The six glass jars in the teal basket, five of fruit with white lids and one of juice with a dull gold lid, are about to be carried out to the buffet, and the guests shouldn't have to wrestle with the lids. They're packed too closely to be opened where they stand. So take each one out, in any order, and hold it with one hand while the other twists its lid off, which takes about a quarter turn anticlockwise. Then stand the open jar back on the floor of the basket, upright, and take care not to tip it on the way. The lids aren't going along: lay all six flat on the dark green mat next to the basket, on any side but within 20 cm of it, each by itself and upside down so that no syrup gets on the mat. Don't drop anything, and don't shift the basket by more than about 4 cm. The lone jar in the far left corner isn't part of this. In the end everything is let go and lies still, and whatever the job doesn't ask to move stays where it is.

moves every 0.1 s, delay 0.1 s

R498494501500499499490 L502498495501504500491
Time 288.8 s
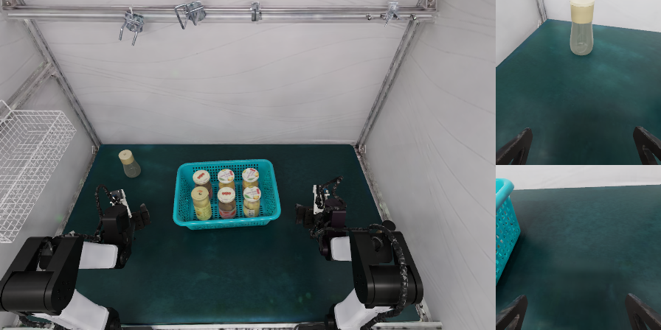C550 R554710383486549586599510511094 L399710378473545585595500530094

R496488502500498498490 L504496489501507500491
R494482502499498498494 L510496476500515500494
R493474503499497497500 L514492468500521499500
R489467504498496496500 L522486466499522499500
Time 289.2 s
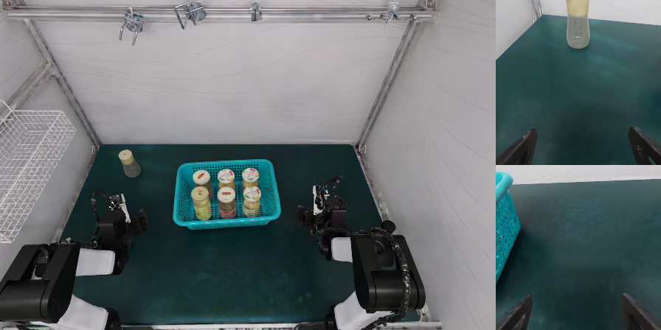C550 R553708382485552584599509512084 L400709370483546587598499520085

R487466502496495496500 L531483468496521498500
R489473500495495496500 L531487475495517498500
R487471498494495496500 L532477482495510499500
R484467497493494495500 L533468489494504499500
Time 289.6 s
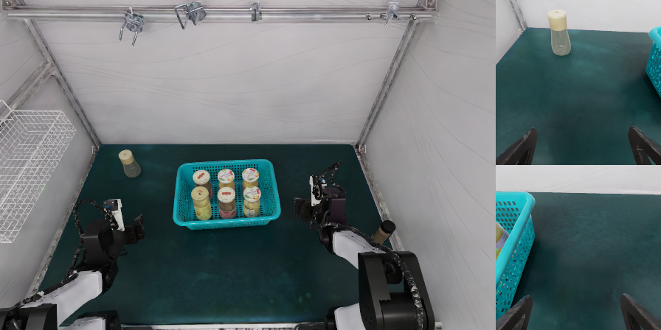C550 R550699382483555582598507516084 L406701363495544589600498507085

R480458498494492495500 L536450494497500500500
R479451499495492495500 L532436497501497499500
R482463498493493495500 L526450492500496500500
R483476496491493495500 L522467489498497500500
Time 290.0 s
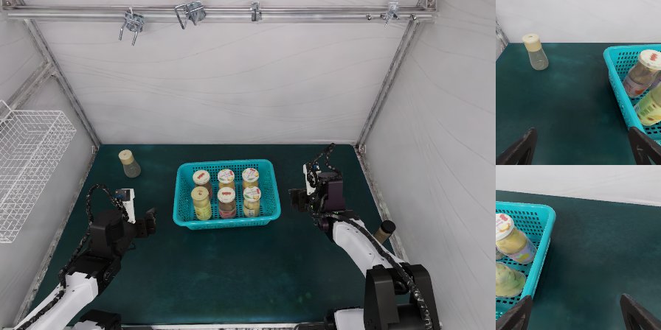C550 R543685384479559578597505523084 L422682363503541591600497498085

R485485495490494495500 L520476489497499500500
R489492495491495496500 L513481492
R487490497493495496500 L518479493501502499500
R485486498494494496500 L525479492503505499500
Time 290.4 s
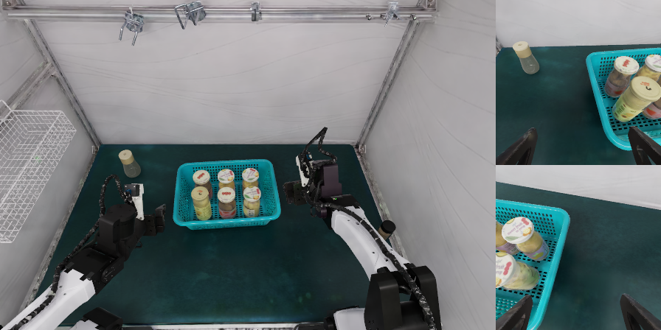C550 R539681383477565572596504528084 L430677360505544590600498496085

R481478500495493496500 L535478490503509498500
R485479501497495497500 L527478494504506498500
R483481500496494496500 L527482493505508497500
R479485499494493496500 L530491491504511497500
